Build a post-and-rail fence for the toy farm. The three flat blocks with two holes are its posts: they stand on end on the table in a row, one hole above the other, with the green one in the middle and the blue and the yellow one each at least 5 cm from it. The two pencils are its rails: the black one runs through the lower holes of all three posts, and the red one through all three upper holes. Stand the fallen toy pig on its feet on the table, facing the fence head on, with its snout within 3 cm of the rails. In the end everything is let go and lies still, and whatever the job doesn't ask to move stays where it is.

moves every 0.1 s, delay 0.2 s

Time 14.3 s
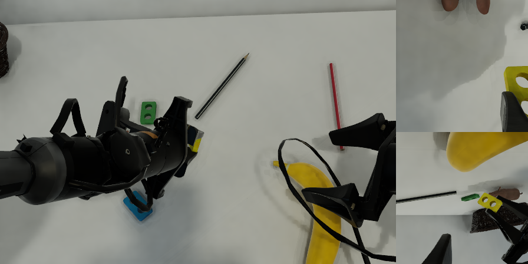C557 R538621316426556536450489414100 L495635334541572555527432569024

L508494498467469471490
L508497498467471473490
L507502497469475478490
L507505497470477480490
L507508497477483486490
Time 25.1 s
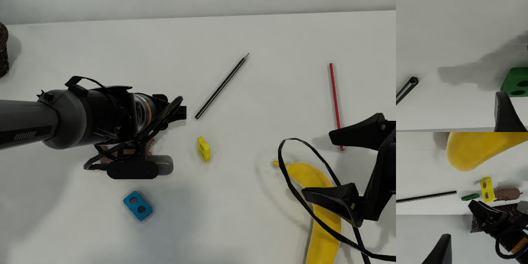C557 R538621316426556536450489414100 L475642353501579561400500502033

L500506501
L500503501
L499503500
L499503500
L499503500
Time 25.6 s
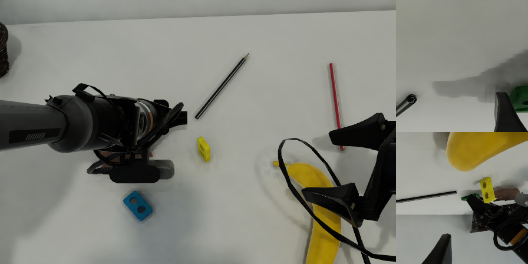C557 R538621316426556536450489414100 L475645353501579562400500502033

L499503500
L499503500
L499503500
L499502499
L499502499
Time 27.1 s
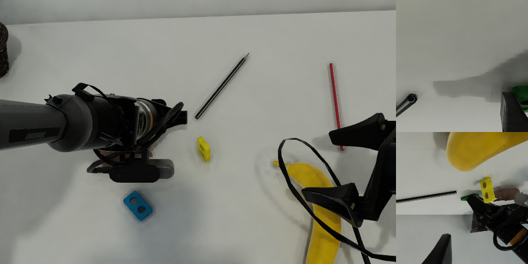C557 R538621316426556536450489414100 L475645353502579562400500503024

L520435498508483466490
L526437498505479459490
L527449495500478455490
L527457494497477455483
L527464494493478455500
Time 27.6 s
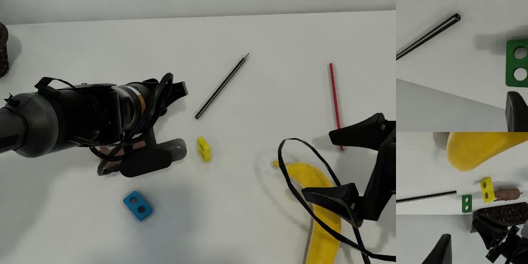C557 R538621316426556536450489414100 L480629351514573567407533484008

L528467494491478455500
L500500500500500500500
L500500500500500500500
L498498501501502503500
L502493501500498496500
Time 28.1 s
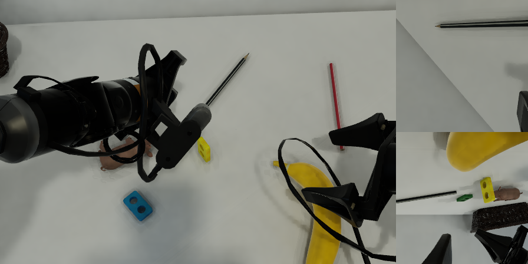C557 R538621316426556536450489414100 L487624349528570565434563460000

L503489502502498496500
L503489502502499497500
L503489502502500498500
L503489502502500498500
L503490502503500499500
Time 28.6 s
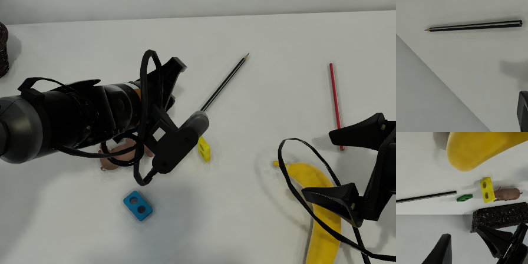C557 R538621316426556536450489414100 L486626348527572564433562459000

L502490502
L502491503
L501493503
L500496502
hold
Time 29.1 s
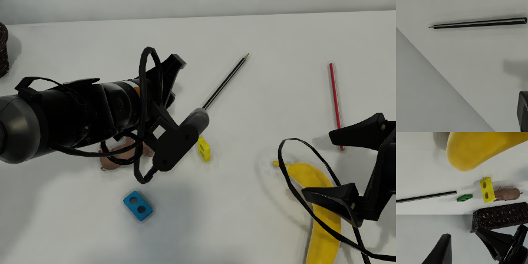C557 R538621316426556536450489414100 L486624349528570565434563460000

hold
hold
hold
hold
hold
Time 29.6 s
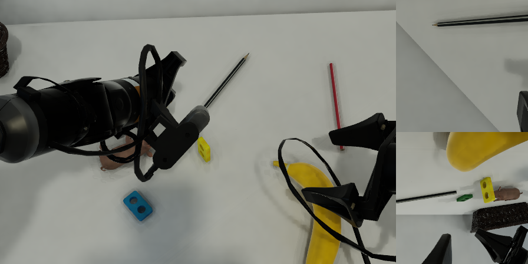C557 R538621316426556536450489414100 L486623349528570566434564461000

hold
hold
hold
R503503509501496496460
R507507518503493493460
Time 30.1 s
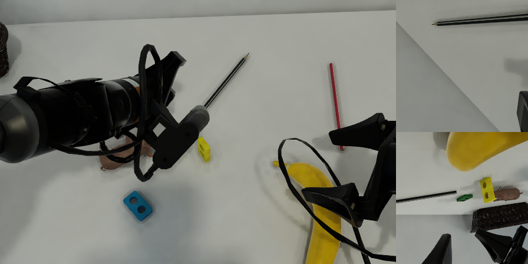C557 R538621316426556536450489414100 L486623349528570566434564460000

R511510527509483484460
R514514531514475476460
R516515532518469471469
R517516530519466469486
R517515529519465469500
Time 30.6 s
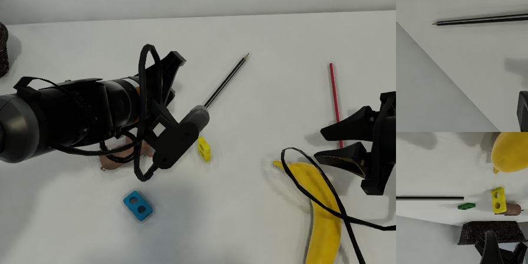C557 R541624325429564528467505406031 L486623349528570566434564460000

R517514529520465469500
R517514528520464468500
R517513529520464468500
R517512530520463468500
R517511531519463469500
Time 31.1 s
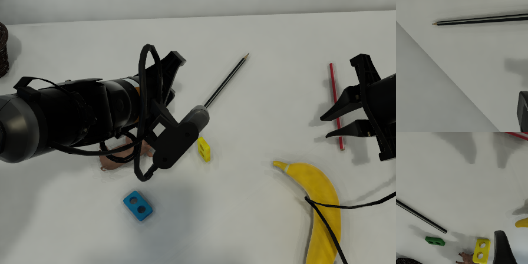C557 R546629337448584516524532409023 L486623349528570566434564460000

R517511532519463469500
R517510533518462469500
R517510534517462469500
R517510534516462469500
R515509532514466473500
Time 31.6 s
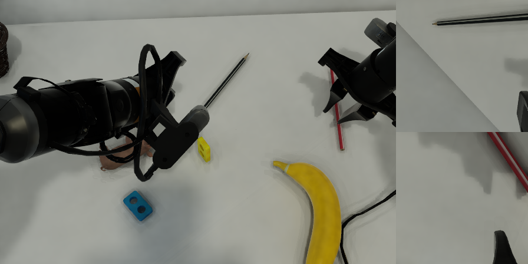C557 R551634346473595515574530440023 L486623349528570566434564460000

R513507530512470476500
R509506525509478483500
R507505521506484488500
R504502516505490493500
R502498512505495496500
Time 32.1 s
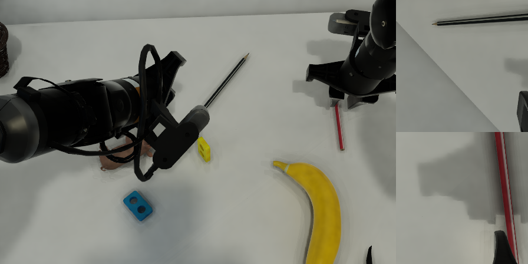C557 R556640356499598521599504485023 L486623349528570566434564460000

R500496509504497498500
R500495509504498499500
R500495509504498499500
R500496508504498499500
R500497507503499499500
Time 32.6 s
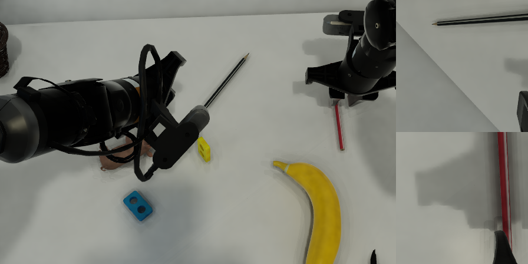C557 R557641357501598522600501490023 L486623349528570566434564460000

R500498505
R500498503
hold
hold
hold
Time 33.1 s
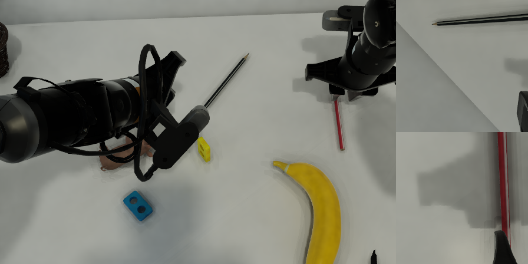C557 R557640359502597524600500492023 L486623349528570566434564460000

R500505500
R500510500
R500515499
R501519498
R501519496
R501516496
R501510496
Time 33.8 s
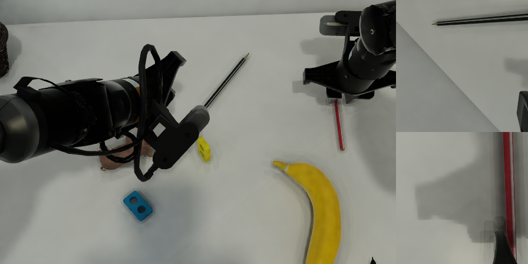C557 R557644360502597526600500492023 L486623349528570566434564460000

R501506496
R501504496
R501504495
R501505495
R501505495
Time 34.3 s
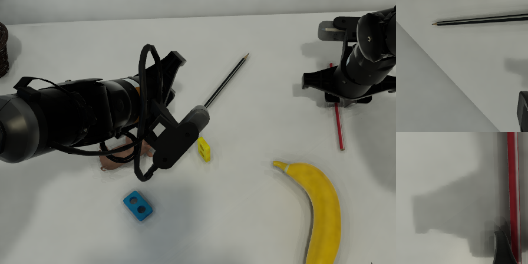C557 R557646360502597526600500492023 L486623349528570566434564460000

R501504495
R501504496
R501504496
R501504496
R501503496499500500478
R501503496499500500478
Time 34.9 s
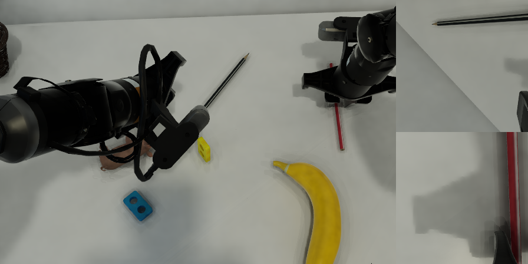C557 R557646360502596526600500492023 L486623349528570566434564460000

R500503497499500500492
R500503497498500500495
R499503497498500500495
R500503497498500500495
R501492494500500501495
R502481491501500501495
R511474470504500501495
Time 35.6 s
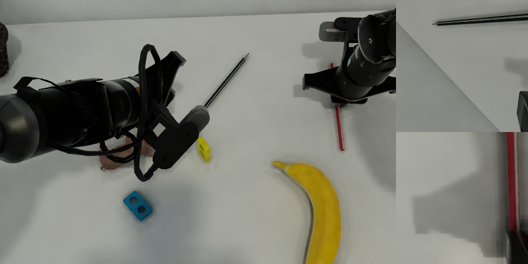C557 R557646360502596527600500492006 L486623349528570566434564460000

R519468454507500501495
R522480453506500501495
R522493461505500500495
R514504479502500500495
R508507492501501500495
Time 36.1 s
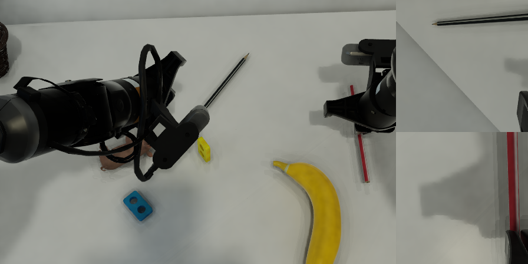C557 R563642341502597525600500493006 L486623349528570566434564460000

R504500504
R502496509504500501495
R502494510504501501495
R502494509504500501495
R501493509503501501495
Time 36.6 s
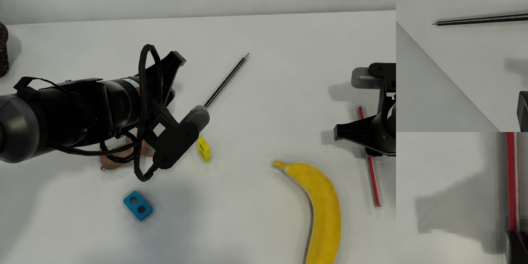C557 R566646335502597523600499493006 L486623349528570566434564460000

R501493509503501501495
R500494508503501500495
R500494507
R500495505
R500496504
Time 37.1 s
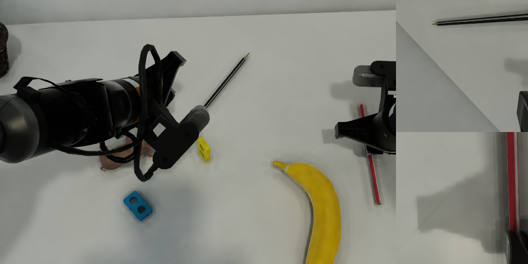C557 R566645336502597524600500492006 L486623349528570566434564460000

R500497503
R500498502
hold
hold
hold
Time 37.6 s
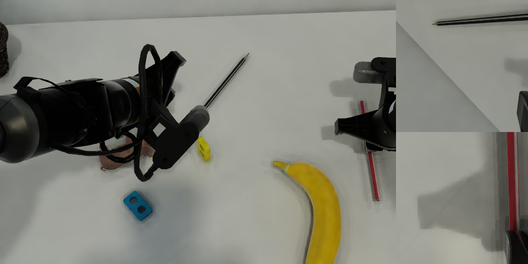C557 R566644337502597525600500492006 L486623349528570566434564460000

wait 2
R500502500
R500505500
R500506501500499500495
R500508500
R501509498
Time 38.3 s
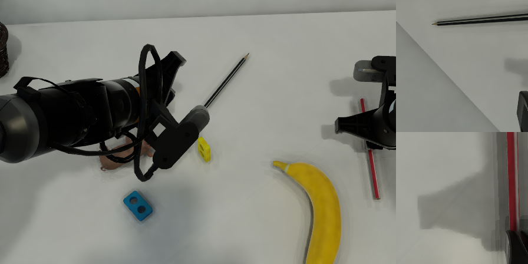C557 R566644338502596527600500492006 L486623349528570566434564460000

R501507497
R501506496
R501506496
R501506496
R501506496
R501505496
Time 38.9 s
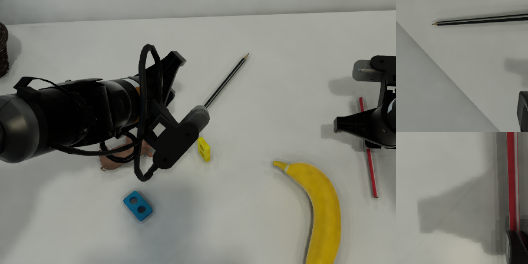C557 R566645339502596527600500492006 L486623349528570566434564460000

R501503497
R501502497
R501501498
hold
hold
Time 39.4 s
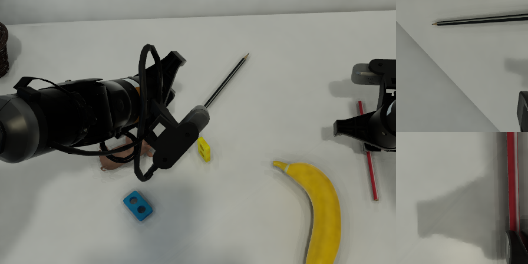C557 R566646338502597526600500493006 L486623349528570566434564460000

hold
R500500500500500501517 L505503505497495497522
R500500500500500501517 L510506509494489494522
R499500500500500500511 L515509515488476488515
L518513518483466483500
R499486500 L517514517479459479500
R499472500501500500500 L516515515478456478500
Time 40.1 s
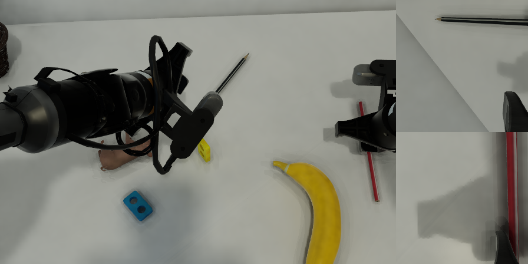C557 R566646338502597526600500493021 L490624353523572565446565447021

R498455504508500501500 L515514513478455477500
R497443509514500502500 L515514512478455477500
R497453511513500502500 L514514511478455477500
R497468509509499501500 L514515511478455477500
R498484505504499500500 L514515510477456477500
